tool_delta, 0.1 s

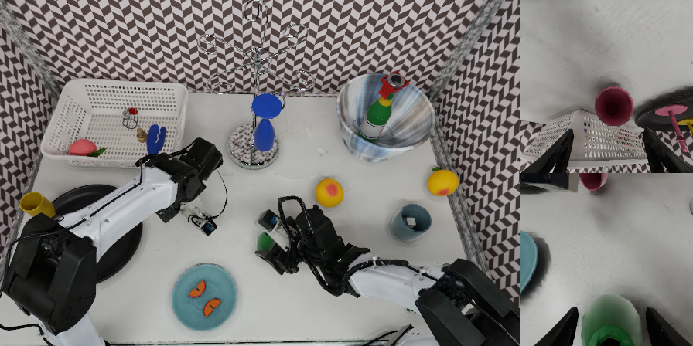R 46 814 272, -66 65 38, 51 1 86, 70. L -181 773 367, -31 89 33, -67 4 -74, 75. Camera 851, 3 87 49, 100 -3 0

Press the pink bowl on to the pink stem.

R495499500500499501501 L505508533497500503501
